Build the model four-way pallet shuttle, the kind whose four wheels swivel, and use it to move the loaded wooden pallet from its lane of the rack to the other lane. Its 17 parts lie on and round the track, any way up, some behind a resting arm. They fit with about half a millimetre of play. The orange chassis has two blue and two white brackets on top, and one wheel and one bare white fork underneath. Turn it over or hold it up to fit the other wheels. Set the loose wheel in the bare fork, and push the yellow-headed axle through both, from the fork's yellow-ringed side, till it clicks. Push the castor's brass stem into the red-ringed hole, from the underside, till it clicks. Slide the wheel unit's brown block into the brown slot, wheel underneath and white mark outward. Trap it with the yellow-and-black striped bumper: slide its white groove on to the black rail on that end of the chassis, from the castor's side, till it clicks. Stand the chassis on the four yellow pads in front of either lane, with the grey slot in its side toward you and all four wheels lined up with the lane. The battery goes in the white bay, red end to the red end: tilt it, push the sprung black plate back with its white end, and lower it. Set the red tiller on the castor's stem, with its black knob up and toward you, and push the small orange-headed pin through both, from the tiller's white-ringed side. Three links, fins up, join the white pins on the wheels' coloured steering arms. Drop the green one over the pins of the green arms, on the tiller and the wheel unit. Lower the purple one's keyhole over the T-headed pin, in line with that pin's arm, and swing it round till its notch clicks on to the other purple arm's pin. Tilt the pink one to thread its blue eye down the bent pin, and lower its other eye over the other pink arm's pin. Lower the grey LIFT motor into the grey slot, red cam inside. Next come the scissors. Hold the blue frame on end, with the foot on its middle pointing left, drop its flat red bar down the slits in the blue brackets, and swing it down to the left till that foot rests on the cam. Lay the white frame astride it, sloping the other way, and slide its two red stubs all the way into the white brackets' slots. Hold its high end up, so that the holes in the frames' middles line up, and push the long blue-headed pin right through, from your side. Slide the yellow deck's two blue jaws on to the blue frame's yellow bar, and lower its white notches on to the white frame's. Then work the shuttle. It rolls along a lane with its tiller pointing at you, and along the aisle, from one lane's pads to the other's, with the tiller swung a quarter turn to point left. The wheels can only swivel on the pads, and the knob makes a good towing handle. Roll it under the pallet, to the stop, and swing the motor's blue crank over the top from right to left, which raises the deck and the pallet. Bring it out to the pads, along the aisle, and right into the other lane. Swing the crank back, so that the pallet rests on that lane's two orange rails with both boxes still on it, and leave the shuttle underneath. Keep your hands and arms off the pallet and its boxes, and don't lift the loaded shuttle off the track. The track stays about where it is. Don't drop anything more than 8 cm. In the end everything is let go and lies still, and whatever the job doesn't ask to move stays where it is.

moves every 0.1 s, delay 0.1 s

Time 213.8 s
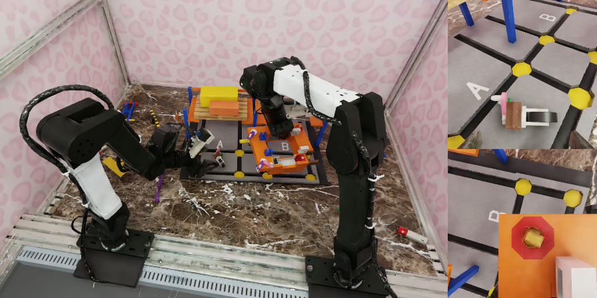C547 R547646400536590523520516403031 L493670399576547544549503413073

L496503494
L498502496
L499501498
hold
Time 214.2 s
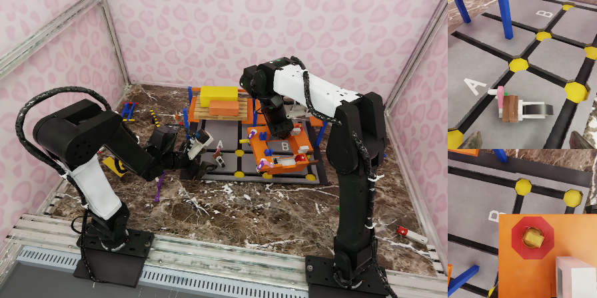C547 R547646400536590523520516403031 L492671397576548543548504412073

hold
hold
hold
hold
R509500503500503500490 L501487500500500500466
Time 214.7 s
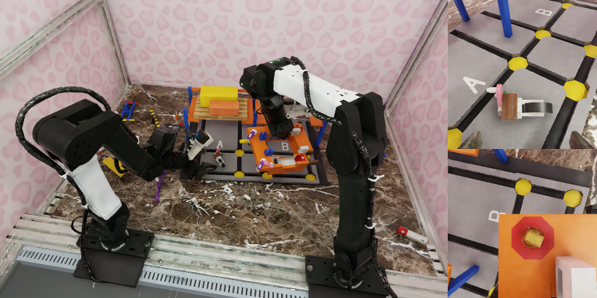C547 R547646400536590523520516403031 L492671397576549543547503412073

R519500506500506500490 L502474499500501500466
R529500508500509500490 L506468503494497500482
R534500509500510500490 L511469508488492501500
R530500507500509500490 L511480509480487503500
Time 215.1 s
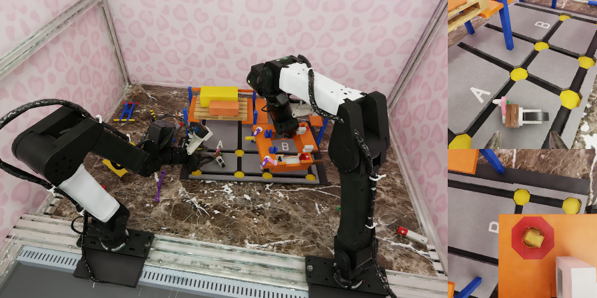C547 R553646402538590520514516402031 L492662398577547544548504412040

R524500506500507500490 L509490506475484505500
R518500504500505500490 L505493504473481506500
R515500503500504500490 L503492503474479506500
R508500502 L500491500475477506500
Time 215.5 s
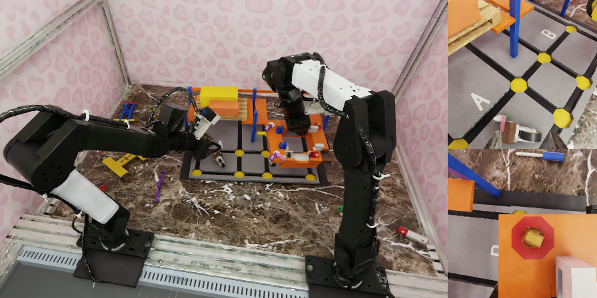C547 R562646404540590517505516401031 L497656400570557543558489419040

R503500501 L498491498477476506500
L496495497478475506500
L495499497480474506500
L494506498481473507500
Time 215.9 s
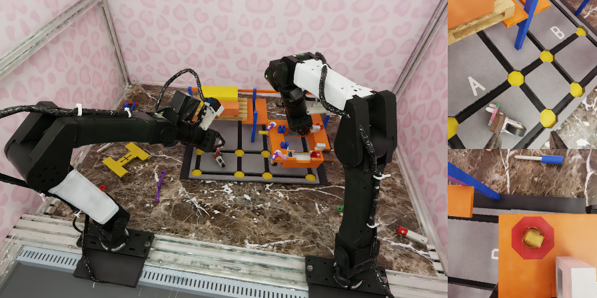C547 R563646404540590516504516401031 L499652400560568541572476435040

L495513498482472508500
L495520499484471508500
L495523499486470509500
L495523500489469508500
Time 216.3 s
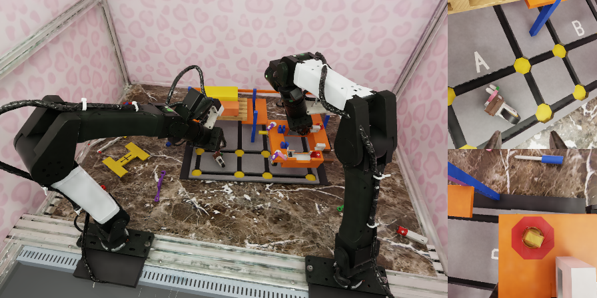C547 R563646404540590516504516401031 L499655398546579541586472456040

L496520501492468508500
L495518501495467508500
L495517501497467508500
L494516501500467508500
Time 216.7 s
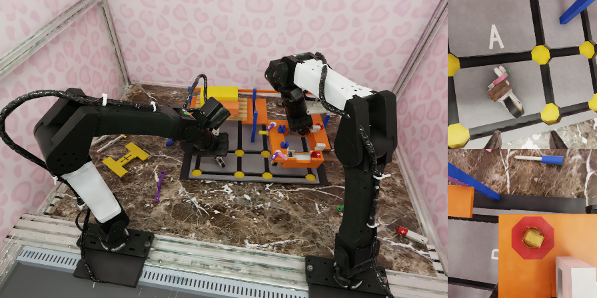C547 R563646404540590516504516401031 L499661396530586542595476482040

L493515500502467508500
L492513500505467508500
L492511499508467508500
L492508499512468507500
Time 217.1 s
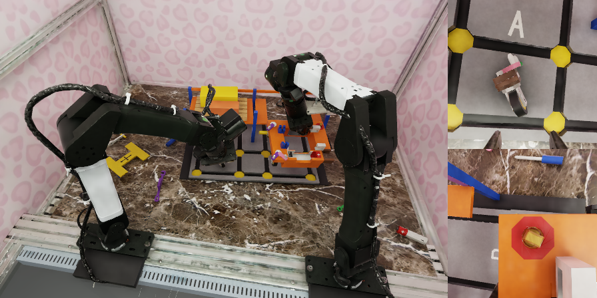C547 R563646404540590516504516401031 L500666394513587547598481508040

L492506499515469506500
L492503499517471505500
L492500501518474504500
L492498501517478504500
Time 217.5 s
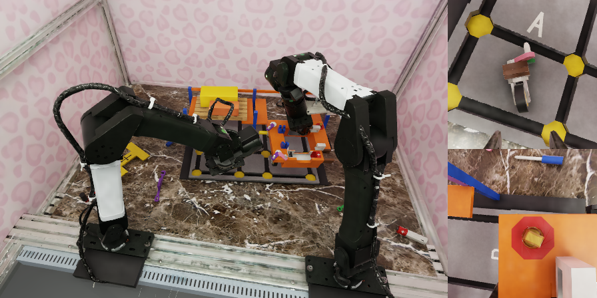C547 R563646404540590516504516401031 L502669392498582557594482530040

L492496501517482504500
L494495501517484504500
L494495500517486504500
L493496502513490505500
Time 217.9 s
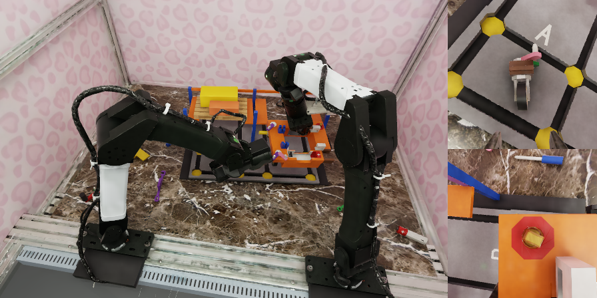C547 R563646404540590516504516401031 L503669390490575565588476542040

L490496503510493506500
L490496504508495506500
L491496504506497507500
L492497503506498507500
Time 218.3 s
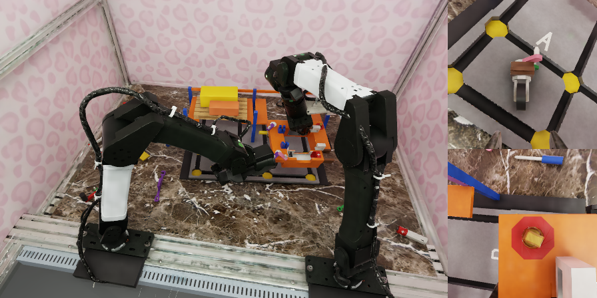C547 R563646404540590516504516401031 L503669390487572569585472545040

L493497503505498507500
L493498502504499507500
L495498501503500505500
L496498501502500503500
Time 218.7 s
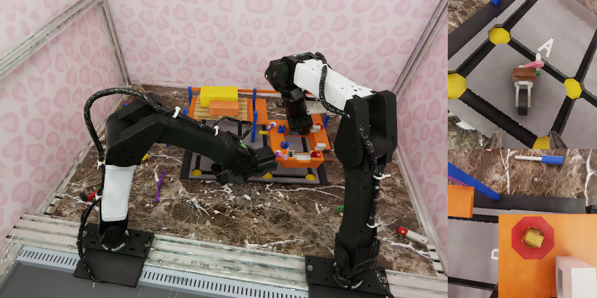C547 R563646404540590516504516401031 L502668391483569571585474546040

L498499500
hold
hold
hold
